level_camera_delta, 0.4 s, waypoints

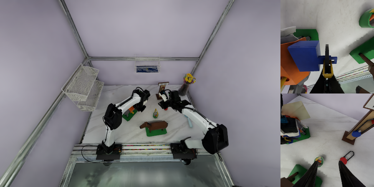R 202 702 471, -40 73 56, 82 1 57, 49. L -5 764 423, -6 100 4, 78 7 -62, 5. Camera 892, 1 77 63, 100 -1 0

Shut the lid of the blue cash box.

R500500500500500500501 L502497503501500500495
